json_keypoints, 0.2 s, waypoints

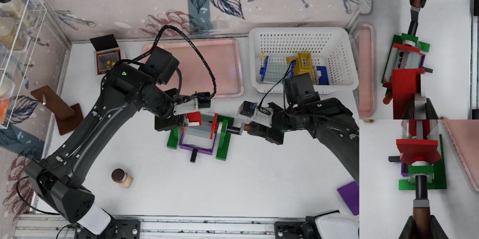R 280 -139 162, 14 60 -79, 97 -23 0, 21. L 274 58 240, -1 -43 -90, -100 -4 3, 13. Camera -11 7 905, 40 8 -91, 2 -100 -8
{"right": {"points": [263.5, -210.6, 256.8, 260.6, -134.3, 162.0, 300.2, -143.8, 161.9]}, "left": {"points": [274.7, 109.2, 348.4, 257.1, 57.0, 240.5, 290.5, 58.5, 239.5]}}

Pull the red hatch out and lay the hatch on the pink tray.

{"right": {"points": [263.3, -211.1, 256.5, 270.8, -136.7, 162.1, 290.2, -141.5, 162.0]}, "left": {"points": [320.6, 123.1, 353.1, 321.8, 70.2, 244.9, 341.5, 73.7, 245.3]}}
